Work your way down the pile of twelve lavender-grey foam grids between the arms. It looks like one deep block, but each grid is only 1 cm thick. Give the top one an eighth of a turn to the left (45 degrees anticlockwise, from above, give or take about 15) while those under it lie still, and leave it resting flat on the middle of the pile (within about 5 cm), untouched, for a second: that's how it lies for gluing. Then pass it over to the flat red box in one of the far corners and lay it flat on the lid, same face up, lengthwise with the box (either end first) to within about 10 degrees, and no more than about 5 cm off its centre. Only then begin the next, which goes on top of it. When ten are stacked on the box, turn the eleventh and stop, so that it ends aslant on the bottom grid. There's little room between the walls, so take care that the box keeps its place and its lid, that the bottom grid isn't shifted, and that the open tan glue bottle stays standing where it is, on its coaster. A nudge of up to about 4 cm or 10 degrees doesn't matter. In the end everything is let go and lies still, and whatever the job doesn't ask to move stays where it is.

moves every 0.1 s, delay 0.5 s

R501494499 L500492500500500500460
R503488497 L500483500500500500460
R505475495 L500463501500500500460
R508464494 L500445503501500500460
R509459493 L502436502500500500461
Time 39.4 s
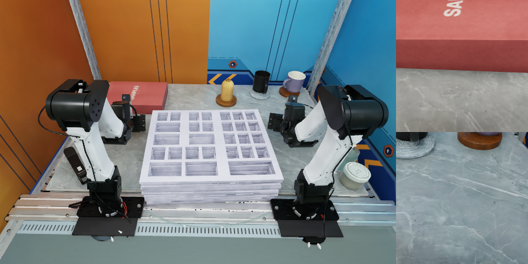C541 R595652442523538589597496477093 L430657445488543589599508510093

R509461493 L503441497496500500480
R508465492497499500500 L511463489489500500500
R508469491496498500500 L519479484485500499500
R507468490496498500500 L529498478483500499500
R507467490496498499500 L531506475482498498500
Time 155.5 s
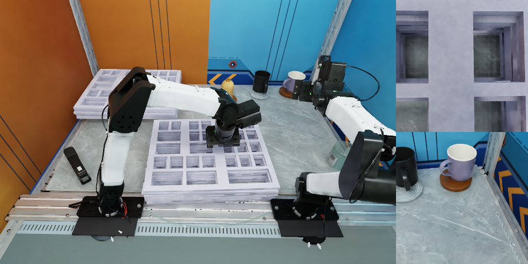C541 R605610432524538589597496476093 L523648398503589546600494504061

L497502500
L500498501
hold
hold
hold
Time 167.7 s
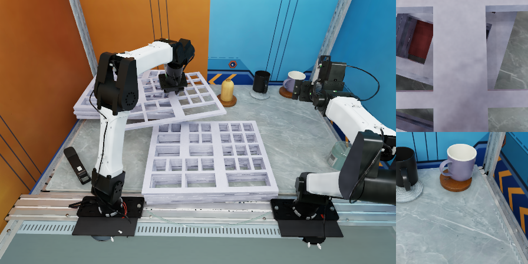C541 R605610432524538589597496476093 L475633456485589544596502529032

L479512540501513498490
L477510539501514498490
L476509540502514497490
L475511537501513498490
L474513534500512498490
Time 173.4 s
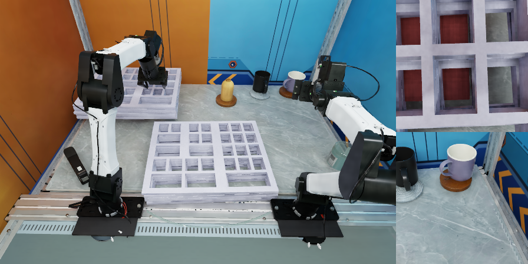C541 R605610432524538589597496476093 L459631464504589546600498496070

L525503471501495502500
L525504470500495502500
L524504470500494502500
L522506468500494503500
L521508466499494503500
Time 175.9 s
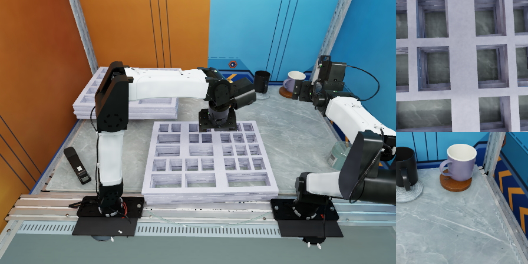C541 R605610432524538589597496476093 L519633399505588547600494500070

L499528502503499506500
L499526502503499506500
L497525502503499507500
L496524501502499507500
L496524501502499507490
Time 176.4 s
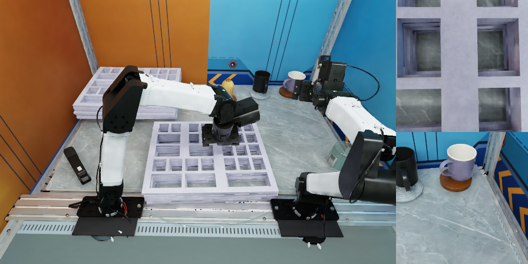C541 R605610432524538589597496476093 L521645395503589546600495502070

L495525500502499507490
L494524500502499508494
L494521500502499508500
L494518500502500508500
L494516500502500508500
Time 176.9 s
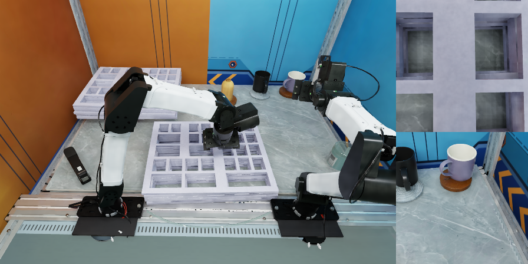C541 R605610432524538589597496476093 L522649396504588547600493503069

L493516500502500508500
L493516500502500508500
L493514499502500507500
L495508500501499505500
L497502501
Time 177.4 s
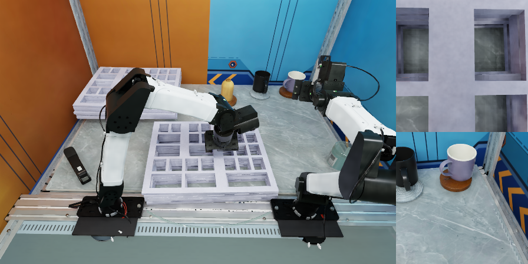C541 R605610432524538589597496476093 L522651396505588547600493503061

L498499501
L499498500
L500498500
L501498500
L501498500
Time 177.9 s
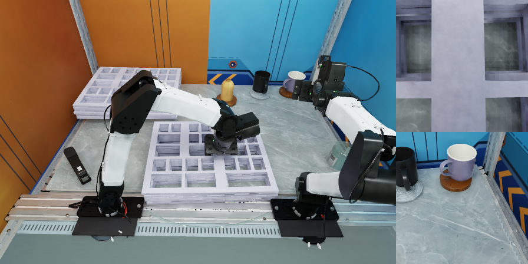C541 R605610432524538589597496476093 L521655396500587549600499503061

L502498501
L502498501
L502499500
hold
hold
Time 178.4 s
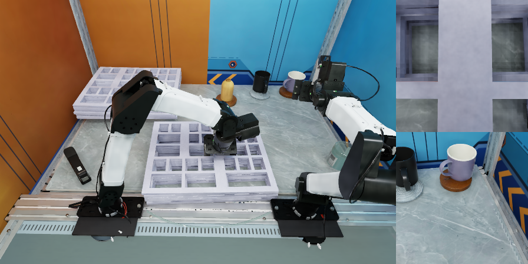C541 R605610432524538589597496476093 L520655396498587549600500504061

hold
L500501500500501500460
L500500500500501500460
L500500500500500500460
L500500500500500500469
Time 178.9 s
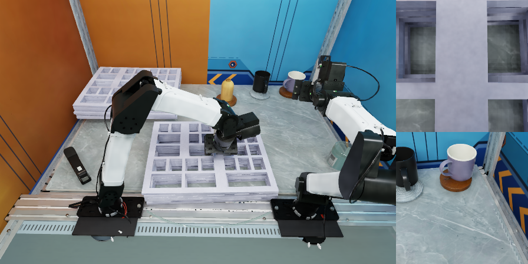C541 R605610432524538589597496476093 L521655396498587549600500504061

L500501500500500500469
L500500500500500500469
hold
hold
hold
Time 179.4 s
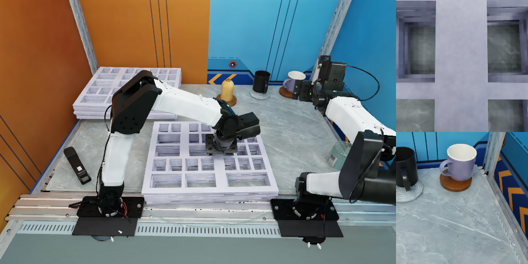C541 R605610432524538589597496476093 L521655396498587549600500504032

hold
L499492501500498500490
L499484503500495500490
L497480506500488500490
L494479508500482500490
L488488510500477501490
L482495512500474503490
L480499513500473503490
L480499513500473503490
L481498511501473502490
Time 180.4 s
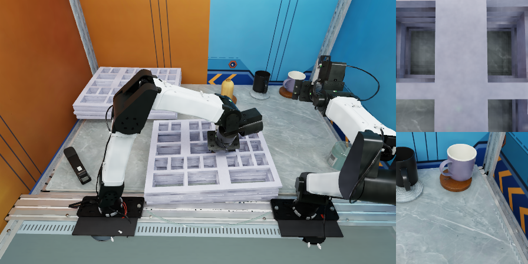C541 R605610432524538589597496476093 L523650396498587549600498508032

L482496510501473502490
L483499508500473503490
L483502506500473503490
L483508504499477503490
L483511500499482503490
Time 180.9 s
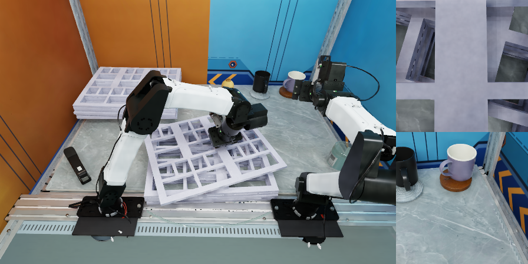C541 R605610432524538589597496476093 L521649401484588545593498537032

L486509498498487503490
L489507498498492502490
L491508498498495502490
L491507498498496502490
L492507498498497502529
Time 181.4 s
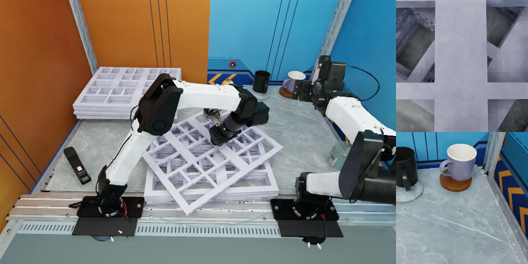C541 R605610432524538589597496476093 L520650405473587541580497560032

L492506498498497502529
L492505498498498502526
L492505498498498502500
L493505498498498502500
L494503499498498502500
